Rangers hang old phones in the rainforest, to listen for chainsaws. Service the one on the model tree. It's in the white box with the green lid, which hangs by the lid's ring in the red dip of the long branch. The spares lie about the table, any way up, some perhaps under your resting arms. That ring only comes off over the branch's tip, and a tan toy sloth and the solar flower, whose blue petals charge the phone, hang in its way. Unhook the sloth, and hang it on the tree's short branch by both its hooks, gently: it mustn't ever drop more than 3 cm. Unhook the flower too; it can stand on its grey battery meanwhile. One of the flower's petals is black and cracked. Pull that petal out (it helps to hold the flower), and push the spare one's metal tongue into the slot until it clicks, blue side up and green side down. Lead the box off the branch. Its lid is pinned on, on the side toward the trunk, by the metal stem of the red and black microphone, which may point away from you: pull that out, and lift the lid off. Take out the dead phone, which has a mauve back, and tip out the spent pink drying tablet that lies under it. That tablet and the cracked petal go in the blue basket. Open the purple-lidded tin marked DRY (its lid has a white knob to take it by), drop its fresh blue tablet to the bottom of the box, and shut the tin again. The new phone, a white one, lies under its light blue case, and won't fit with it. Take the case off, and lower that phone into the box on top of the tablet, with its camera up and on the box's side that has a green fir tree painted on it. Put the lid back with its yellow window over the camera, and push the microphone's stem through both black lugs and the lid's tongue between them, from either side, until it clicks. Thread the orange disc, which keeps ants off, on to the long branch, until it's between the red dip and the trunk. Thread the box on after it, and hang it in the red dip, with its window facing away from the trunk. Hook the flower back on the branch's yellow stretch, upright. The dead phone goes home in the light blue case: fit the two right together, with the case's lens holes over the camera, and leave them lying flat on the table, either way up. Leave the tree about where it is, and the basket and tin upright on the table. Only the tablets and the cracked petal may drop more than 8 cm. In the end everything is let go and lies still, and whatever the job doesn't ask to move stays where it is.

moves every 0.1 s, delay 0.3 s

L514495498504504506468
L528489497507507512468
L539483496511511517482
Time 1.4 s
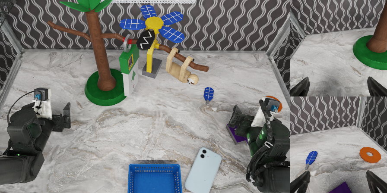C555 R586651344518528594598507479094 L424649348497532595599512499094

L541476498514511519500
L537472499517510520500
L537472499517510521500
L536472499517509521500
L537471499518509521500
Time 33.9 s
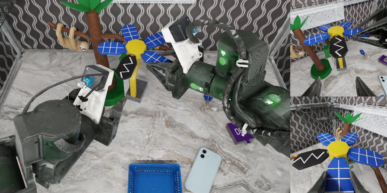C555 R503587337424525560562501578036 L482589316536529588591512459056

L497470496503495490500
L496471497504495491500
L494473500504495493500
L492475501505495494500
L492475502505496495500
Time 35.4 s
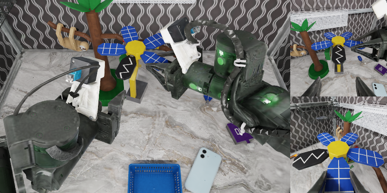C555 R503588337424525560562501578036 L482582314533525591594501466056

hold
hold
L506504513
L511508525499499500500
L512508523
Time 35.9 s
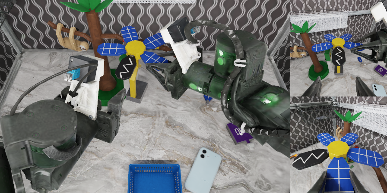C555 R503588337424525560562501578036 L482581314533524591594501465056

L514511526
L513509523
L510505522
L511506520
L510505518
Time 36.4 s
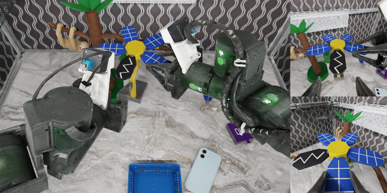C555 R503588337424525560562501578036 L485583321532525591594502467056

L509504517
L507504515
L506503512
L506503512
L505504512
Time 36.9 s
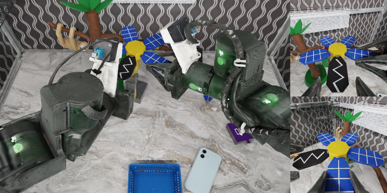C555 R503588337424525560562501578036 L487585327532525591594501467056

L505505513
L505506512
L504505509
L503503506
L502503504
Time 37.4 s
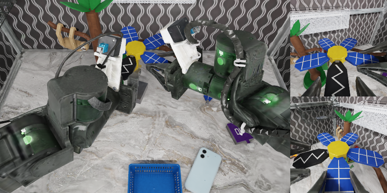C555 R503588337424525560562501578036 L489585331532524592594501467056

L501503504
L501503504
L501503504
L501503504
L501503503
L500501501
L500500500
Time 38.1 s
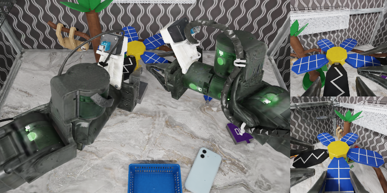C555 R503588337424525560562501578036 L489586332533524591594501466056

hold
hold
L500500500500499500460
L500500500500499500460
L500500500500499500461
